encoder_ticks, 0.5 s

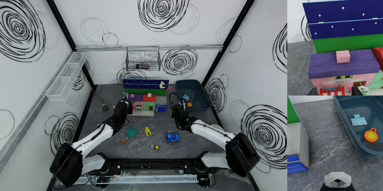R joints 31 76 41 -9 35 29, 344 -208 151, 81 -19 -56, -23 -97 1, 22. L joints -30 69 40 9 -23 -6, 364 167 227, 94 -10 -32, -12 -99 -3, 40. Camera -128 55 890, 64 0 -77, -1 -100 0
2395,2912,2513,1950,2447,2379,22,1706,2836,2500,2147,1785,1977,40

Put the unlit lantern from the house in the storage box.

2113,3246,2884,1786,2366,2423,0,1706,2836,2500,2147,1785,1977,41
